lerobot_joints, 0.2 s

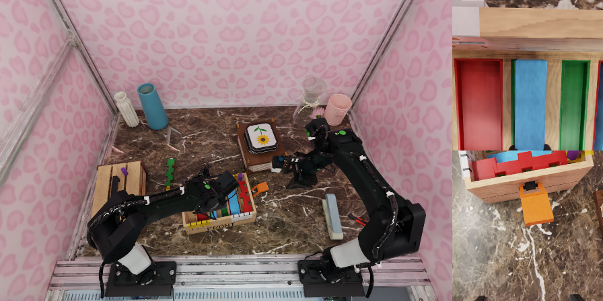R joints 11 85 77 -76 -26 -78, 248 -174 188, -1 47 -88, 100 1 -1, 54. L joints -52 92 56 -43 -16 -61, 223 86 61, 33 2 -94, 18 -98 4, 17. Camera -136 20 940, 55 1 -83, -1 -100 -2
{"right_j1.pos": 11.5, "right_j2.pos": 85.2, "right_j3.pos": 77.1, "right_j4.pos": -76.3, "right_j5.pos": -26.5, "right_j6.pos": -77.6, "right_grip.pos": 59, "left_j1.pos": -52.4, "left_j2.pos": 92.2, "left_j3.pos": 56.3, "left_j4.pos": -42.7, "left_j5.pos": -15.5, "left_j6.pos": -61.1, "left_grip.pos": 19}

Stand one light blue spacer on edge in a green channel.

{"right_j1.pos": 11.5, "right_j2.pos": 85.2, "right_j3.pos": 77.1, "right_j4.pos": -76.3, "right_j5.pos": -26.5, "right_j6.pos": -77.6, "right_grip.pos": 60, "left_j1.pos": -53.3, "left_j2.pos": 92.7, "left_j3.pos": 56.8, "left_j4.pos": -43.6, "left_j5.pos": -16.1, "left_j6.pos": -61.9, "left_grip.pos": 0}
